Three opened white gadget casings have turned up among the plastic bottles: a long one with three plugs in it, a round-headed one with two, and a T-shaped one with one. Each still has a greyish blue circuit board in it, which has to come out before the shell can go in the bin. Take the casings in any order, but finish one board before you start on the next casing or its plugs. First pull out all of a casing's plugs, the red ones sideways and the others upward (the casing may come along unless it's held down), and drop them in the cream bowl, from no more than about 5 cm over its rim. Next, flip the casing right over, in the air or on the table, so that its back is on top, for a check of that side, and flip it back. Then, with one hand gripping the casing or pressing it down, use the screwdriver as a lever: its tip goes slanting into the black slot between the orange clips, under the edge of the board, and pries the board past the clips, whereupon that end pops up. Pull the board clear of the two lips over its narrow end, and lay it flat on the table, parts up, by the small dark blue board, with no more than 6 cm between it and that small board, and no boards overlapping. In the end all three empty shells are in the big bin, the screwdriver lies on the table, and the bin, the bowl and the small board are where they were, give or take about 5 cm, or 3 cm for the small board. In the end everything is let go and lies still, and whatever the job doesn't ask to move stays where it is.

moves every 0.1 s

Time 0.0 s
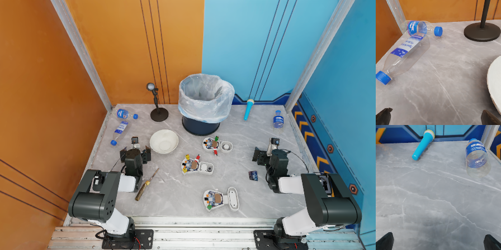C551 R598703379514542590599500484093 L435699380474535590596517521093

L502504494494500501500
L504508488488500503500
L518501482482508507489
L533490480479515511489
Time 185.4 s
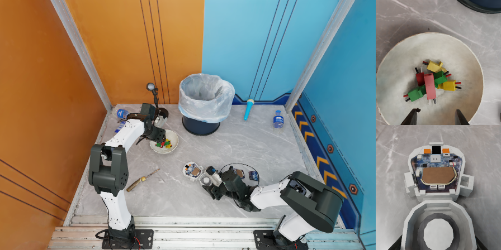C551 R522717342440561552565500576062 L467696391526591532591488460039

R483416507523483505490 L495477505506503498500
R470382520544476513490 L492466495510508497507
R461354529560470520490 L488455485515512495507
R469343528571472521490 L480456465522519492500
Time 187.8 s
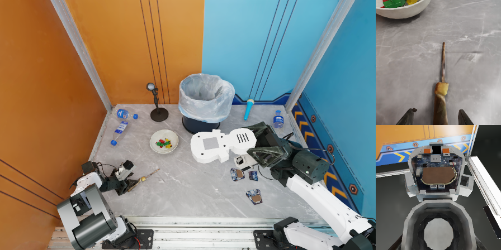C551 R535595318414451488517494402062 L439706342557565549565500424046

R513479481510503508490 L502492501504500496500
R513479481510503508490 L502492502504500496500
R513479481510503508490 L502493502503500496500
R513479481510503508490 L502494501502500497500
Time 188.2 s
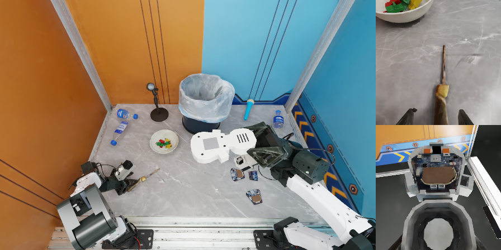C551 R535595317414451488517494402062 L439705342559563551565501424046

R513479481510503508490 L501495500
R513479481510503508490 L501496500
R513479481510503508490 L501496500
R512481483509503507490 L501496500
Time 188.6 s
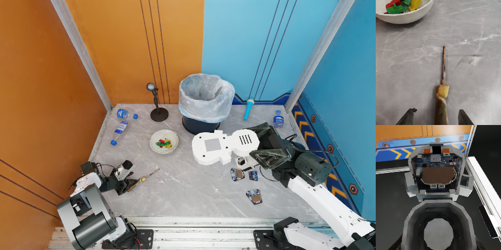C551 R536594315414450487517498401062 L439705342559563551565501424046

R509485490506502506490 L501496500
R506492499501502505490 L501496500
R503496505498502503490 L501496500
R502497507497501503490 L501497500
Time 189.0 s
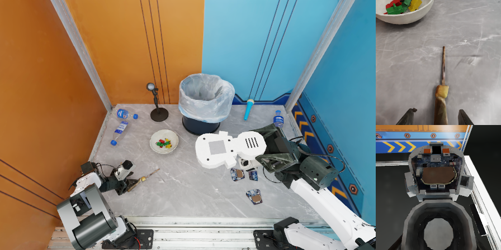C551 R538591311416449483516506401062 L439705342559562551565501424046

R502498507497501503490 L501497500
R501497507497501503490 L500497501
R501498507496501503490 L500498501
R501498508496501502490 L500498501
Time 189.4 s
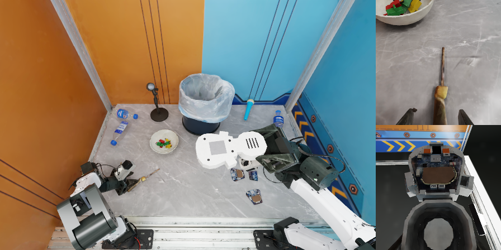C551 R538590311416449483516507401062 L440704342560562551565500424046

R501498508496501502490 L500498501
R501498508496501502490 L500498501
R501498508496501502490 L500498501
R501498508496501502490 L500498501
R501498507496501502490
R500498506496501502490
R500499505497500502490
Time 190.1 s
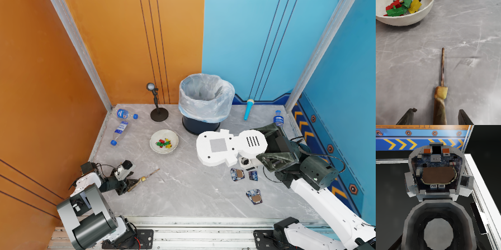C551 R538590312416447485514506401062 L440704342560562551565500424046

R500500504
R500500503
R499501502
hold
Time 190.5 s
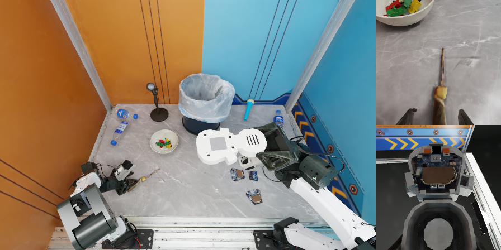C551 R538590312417447485514505401062 L440704342560562551565500424046

hold
R493507518488499496490 L497502503502500502500
R487513534477498493490 L496505506504500503500
R478528562460497487490 L497513507505501503500
R470540582448497483490 L499522506504502503500
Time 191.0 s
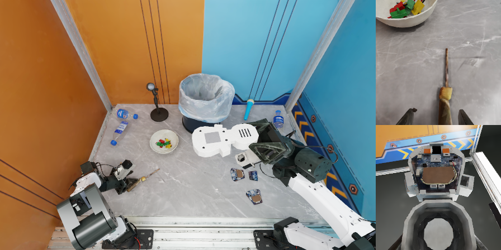C551 R535594323413451495515483403062 L439705344559561553565504424046

R468553591440497481490 L503529501
R469563591437497481490 L505531499500502501500
R474573581436497482490 L504526499500502501500
R477580572436497482490 L504523498500501500500
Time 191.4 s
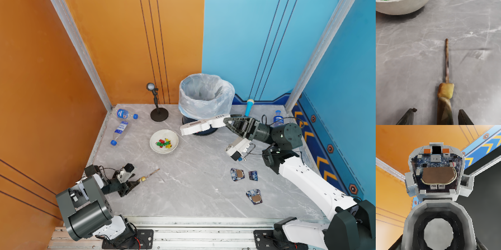C551 R525613352406473520507427432062 L439712343559561552564503424046

R481588559435497483490 L504519497499501500500
R484592548435497484490 L505517495498501499500
R489597533433498484490 L505512496498501499460
R493600522431498485490 L505509495498501499460
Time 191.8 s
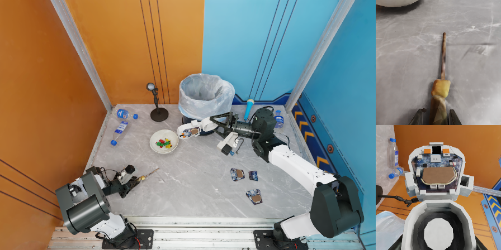C551 R520643371405507531490401491062 L439716343560561552564502423023

R498599505429498485490 L505507495498501499474
R502598493427498487490 L505507495498501499482
R506593477425499487490 L505507495498501499481
R508587466424501488490 L505507495498501499481
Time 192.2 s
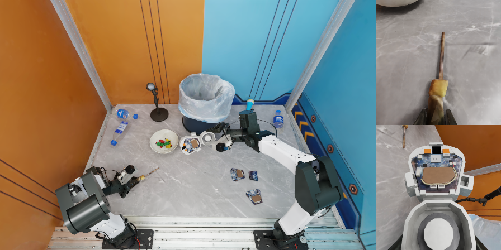C551 R522677375413544520474422557062 L439716343560561552564502423020

R510574455425503489490 L505507495
R511563449426504490490 L505507495
R509552453435505494490 L505506495
R506544460444505497490 L505506495
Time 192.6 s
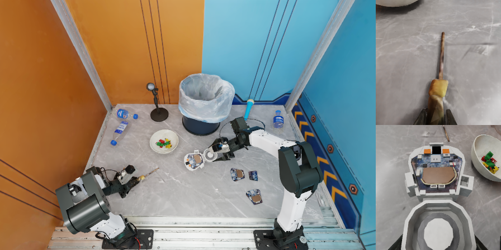C551 R526699368422563496470469590062 L439716343560561552564502423020

R500538472462503502490 L505507495
R495534484477502506490 L505507495
R493527489486501508490 L505507495
R493523489490501509490 L505507495
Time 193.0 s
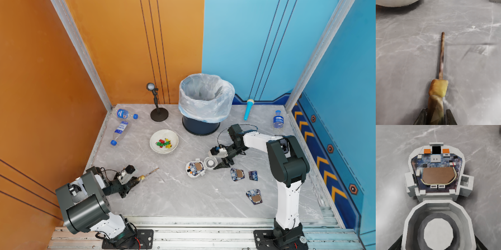C551 R528715365426565483473494596062 L440716343560561552564502423020

R497521485490501506490 L505507495
R501526483490501501490 L504507495
R506530482490500496490 L504507494
R509534481490500492490 L504507494
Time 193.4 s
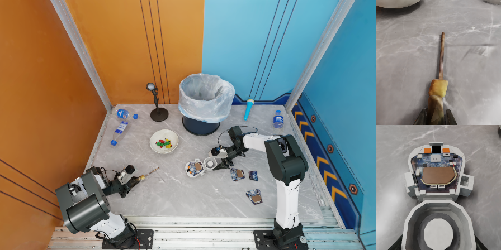C551 R528717364424562483474495597062 L440716343560560552564502423020

R511536480491500490490 L504507494
R513537480491500489490 L504507494
R512534480491500490490 L504507494
R511533480492499491490 L504507494
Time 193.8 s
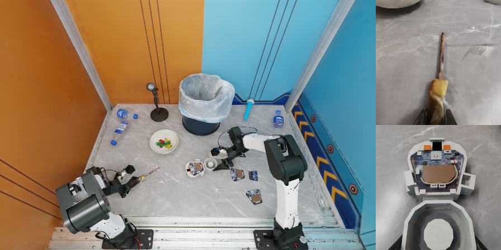C551 R528718364424563482475497597062 L440716343560560552564502423020

R511533479492499491490 L504507494
R511533479492499491490 L504507494
R511533479492499491490 L504507494
R511533479492499491490 L504507494
R511533479492499491490 L504507495
R511533479492499491490 L504507494
R511533479492499491490 L504507494
R511533479492499491490 L504507494
R512533481492499490490 L508500488494501498490
R512533482493499489490 L512494483490501495490
R513532485494500488490 L511478482488499495490
R514531489496500487490 L507463484487498497490
R515530492497500487490 L504455494487497508490
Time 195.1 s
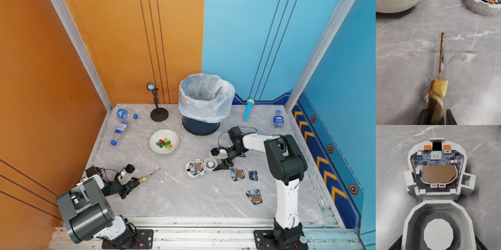C551 R528718364424563482476498597062 L442709340562562548564495424020

R515529494499500486490 L504456498484497516490
R515528495499500487490 L518464498479500526490
R515527496500500487490 L525469499476500534490
R515527496500500487490 L533469499477505539490
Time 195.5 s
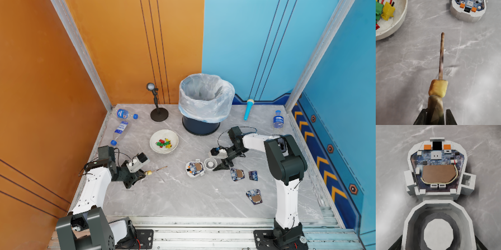C551 R528718364425563482476499597062 L454694342551580532554499416020

R515527496500500488490 L533466500480506542490
R515527496500500488490 L535465508485507539490
R515527496500500488490 L538467514488508536490
R515527496500500488490 L535482520495505526490
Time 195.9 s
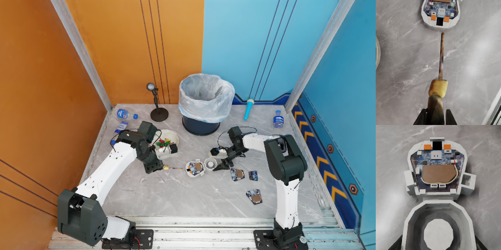C551 R528718364425564482476499597062 L475683345527596511535501406020

R515527495500500488490 L532494523501503516490
R515527496500500488490 L518510517503499509490
R515527496500500488490 L511516516505498505490
R515527496500500488490 L504514513506497504490
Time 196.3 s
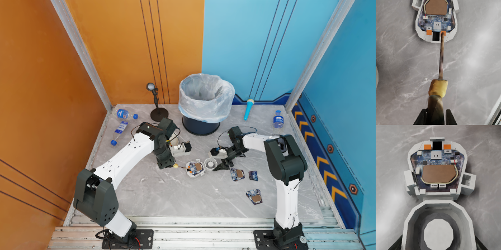C551 R528718364425564482476499597062 L483686348521598508531501405020

R515527496500500488490 L500514508505498504490
R515527495500500488490 L496510506503498504490
R515527496500500488490 L495506506503498504490
R515527496500500488490 L495503507504498504490
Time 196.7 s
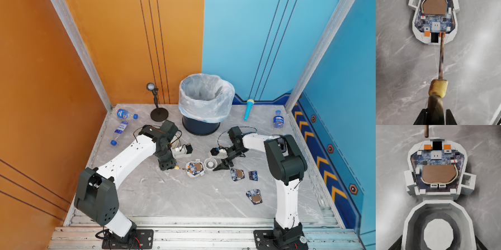C551 R528718364425564482476499597062 L484689348520598507531501405020

R515527496500500488490 L495502507504498504490
R515527496500500488490 L495502507504498504490
R515527496500500488490 L495501507504498504490
R515527496500500488490 L495501507504498504490
R515527496500500488490 L495501507504498504490
R515527496500500488490 L495501507504498504490
R515527496500500488490 L495501507504498504490
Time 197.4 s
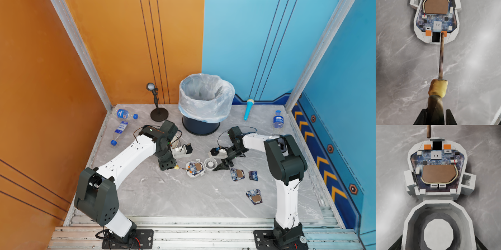C551 R528718364425564482476499597062 L484689348519598509531502405020

R515527496500500488490 L496501506503498503490
R515527496500500488490 L497500504502499502490
R515527496500500488490 L498500502
R515527496500500488490
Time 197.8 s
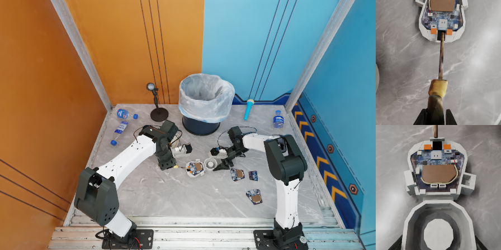C551 R528718364425564482476499597062 L483689349517598511532505405020

R515527496500500488490
R515527496500500488490
R515527496500500488490 L500501501
R515527496500500488490 L500503501
R515527496500500488490 L499506500
R515527496500500488490 L499509500500500501490
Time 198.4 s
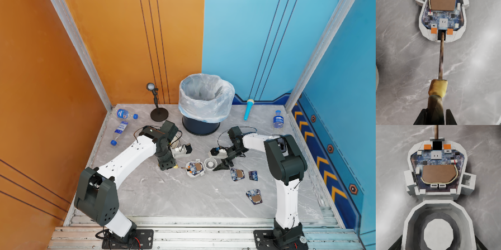C551 R528718364425564482476499597062 L483691349517598510532505405020

R515527496500500488490 L499511500
R515527495500500488490 L500511502
R515527496500500488490 L501512502
R515527496500500488490 L503512503
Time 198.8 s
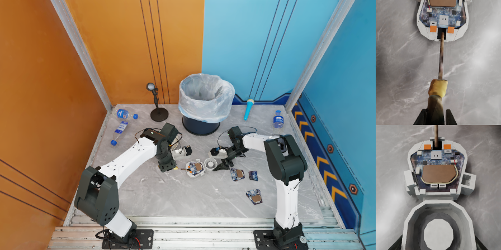C551 R528718364425564482476499597062 L483694349517598511532505405020

R515527496500500488490 L502509501
R515527496500500488490 L502509500500500499490
R515527496500500488490 L501509500500500498490
R514527496500500488490 L501509499
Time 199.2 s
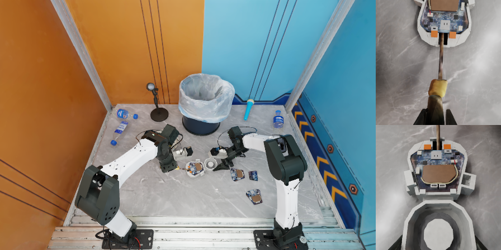C551 R528718364425564482476499597062 L484696350519597513532506405020

R514527496500499488490 L501509499500500497490
R514527496501499489490 L501509498
R514527496501499489490 L500507498
R514527496501499489490 L499504497499500499490
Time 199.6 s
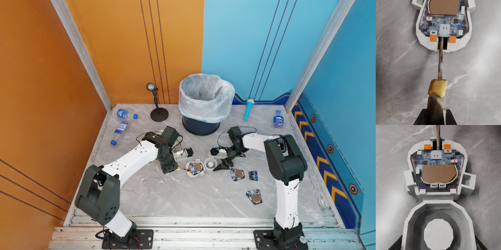C551 R529718364425564482477500597062 L485698350521597513532506405020

R514527496501499489490 L498503497
R514527496501499489490 L499503497
R514526496501499489490 L499502497
R514526496501499489490 L498502497
R514526496501499489490 L498502497
R514526496501499489490 L498502497
R514526496501499489490 L499502496
R514526496502499489490 L499502497
R514526496502499489490 L498502497
R514526496502499489490 L498502497
R514526496501499489490 L498502497
R514526496502499490490 L499502497
R514526496502499490490 L498502497
R514526496502499489490 L499502497
R514526496502499489490 L498502497
R514526496502499490490 L498502497
R514526496502499490490 L498502497
R514526496502499490490 L499502497
R514526496502499490490 L499502497
R514526496502499490490 L499502496
R514526496502499489490 L499502497
R514526496502499489490 L499502497
R514526496502499490490 L499502497
R514526496502499490490 L499502497
R514526496502499490490 L499502497
R514526496502499490490 L498503497499500497490
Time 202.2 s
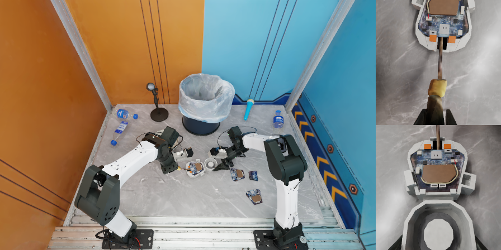C551 R529719364426564482477501597062 L485699350522597514532506405020

R514526496502499490490 L497505496500500494490
R514526496502499490490 L495508496502500488490
R514526496502499490490 L493510496504500483490
R514526496502498490490 L492511497506501480490
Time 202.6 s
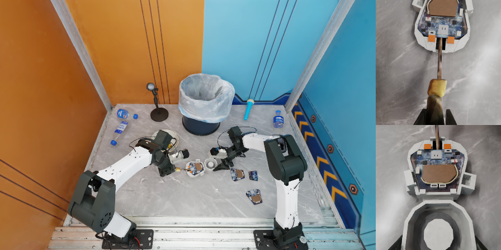C551 R529719364426565482477501597062 L484701349534592517535505406019

R514526496502498490490 L493513498506502479490
R514526496502498490490 L494514498506503480490
R514526496502499490490 L495514498505503481490
R514526496502499490490 L497513499506503483490
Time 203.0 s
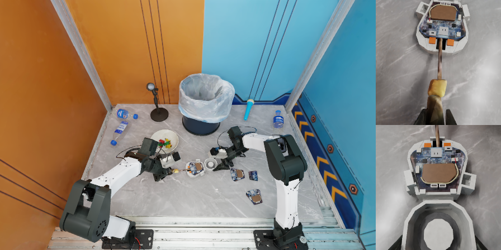C551 R529719364426565482477501597062 L481705349554581522536502407019

R514526496502499490490 L497512499506503485490
R514526496502499490490 L498511499506503487490
R514526496502499490490 L498510499505503488490
R514526496502499490490 L499509499505502489490
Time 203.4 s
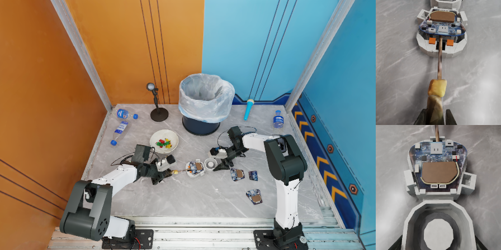C551 R529719364426565482477501597062 L480708348566570526536501407019

R514526496502499490490 L499509499504502489490
R514526496502499490490 L500510500504502489490
R514526496502499490490 L500510500504502489490
R514526496502499490490 L500510500505502489490
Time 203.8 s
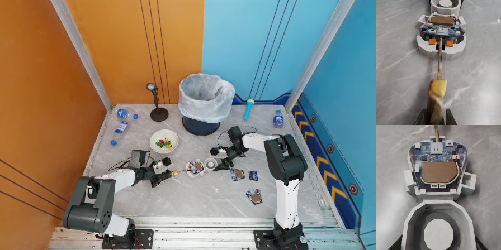C551 R529719364426565482477501597062 L479710348574560529536499407019

R514526496502499490490 L501509500505502489490
R514526496502499490490 L501509500505502489490
R514526496501499490490 L501509500504501489490
R514526496502499490490 L501508500503501491490
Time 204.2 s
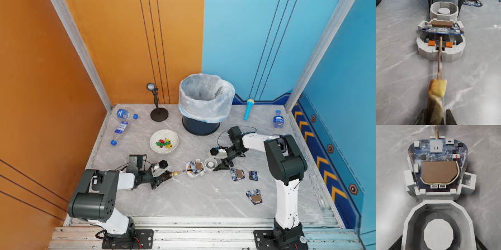C551 R529719364426565482477501597062 L479713348581549531535500406019

R514526496502499490490 L501506500502501493490
R514526496502499490490 L501505500501501496490
R514526496502499490490 L500505500
R514526496502499490490 L499506499
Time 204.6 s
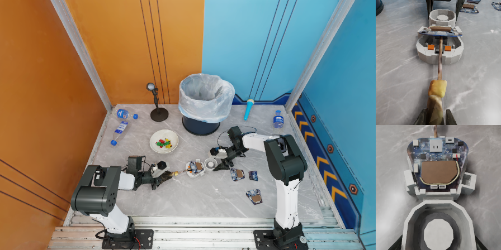C551 R529719364426565482477501597062 L480713348584544531534501406019

R514526496502499490490 L499506499
R514526496502499490490 L499506499
R514526496501498490490 L499506499
R514526496502499490490 L498506499
R514526496502499490490 L499506499
R514526496501499490490 L499506499
R514526496501499490490 L499506499497499501490
R514526496501499490490 L499505498
R514526496501499490490 L499504497497500500490
R514526496501499490490 L498503492497502500490
R513526495501499491490 L497501487497504500490
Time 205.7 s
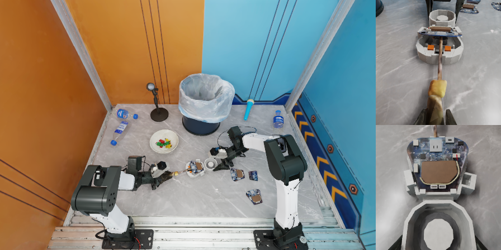C551 R529719364426565482477501597062 L480713348584544531534502406019

R511522495500499492490 L488499479495505500490
R510518495500499494490 L480497474493505499490
R506511496499500496490 L475489475493503498490
R503503497499500498490 L476480479494503497490
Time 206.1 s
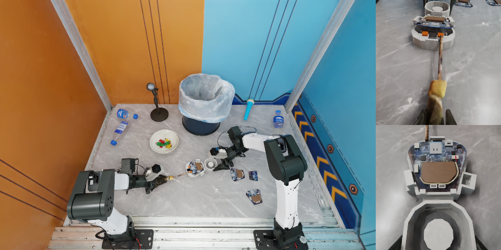C551 R529719364426565482477501597062 L473713342584547528534496406019

R501500498499500499490 L476468486496500499490
R500497499499500500490 L477457494500499499490
R501498498499500500525 L467462499502492502490
R501499496498500500525 L456472500501487504490
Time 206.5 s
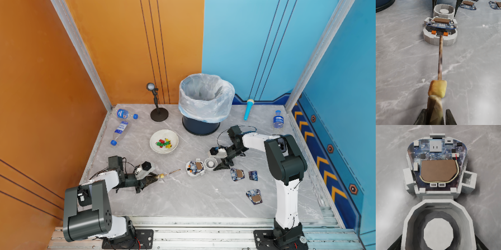C551 R529719366428567484477499597074 L462705342579550535542497409019

R502493492496500499522 L444486501501482507490
R502486483491500501500 L438493505502480509490
R502471483491500499500 L446503509505484510490
R500456483491501500500 L456511512507488509490
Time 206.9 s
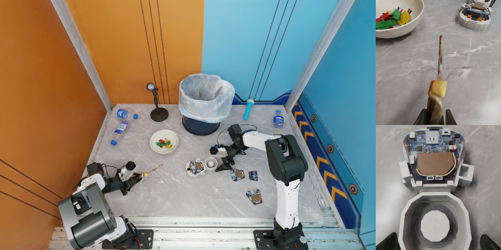C551 R531719366431571485478500598085 L445704342567555550561499421019

R489451487494502497507 L474519510506494506490
R480453487496503494507 L486527507504498503490
R464469482497502489500 L496524502502500501490
R451484475496501486500 L499517501502501500490
